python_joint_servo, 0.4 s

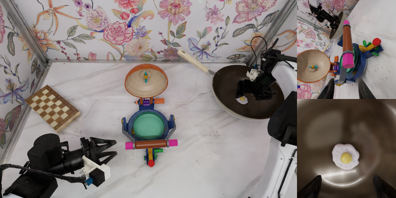R joints -18 138 124 -68 -1 -8, 481 -455 54, 14 -4 -99, -17 -99 1, 85. L joints -16 47 12 12 46 76, 206 116 142, 41 -87 -27, -57 -1 -82, 39. Camera 8 8 696, 58 -1 -81, 0 -100 1
right.servo_j([-0.309, 2.407, 2.165, -1.179, -0.018, -0.143])
right.gripper.move(0.085)
left.servo_j([-0.288, 0.823, 0.210, 0.207, 0.798, 1.320])
left.gripper.move(0.039)

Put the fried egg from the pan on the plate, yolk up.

right.servo_j([-0.308, 2.397, 2.178, -1.131, -0.031, -0.138])
right.gripper.move(0.086)
left.gripper.move(0.040)
